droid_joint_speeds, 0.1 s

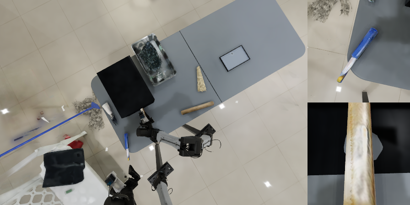R joints 42 129 80 -8 43 42, 447 13 18, 74 -25 -62, -26 -96 7, 24. L joints 13 77 99 -84 6 11, 277 278 319, 48 1 -88, 1 -100 0, 95. Camera 439 -65 960, 3 -4 -100, -66 -75 1

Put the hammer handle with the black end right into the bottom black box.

[0.00, -0.01, 0.00, -0.04, 0.01, 0.01, 1.00, 0.00, 0.00, 0.00, 0.00, 0.00, 0.00, 0.00]
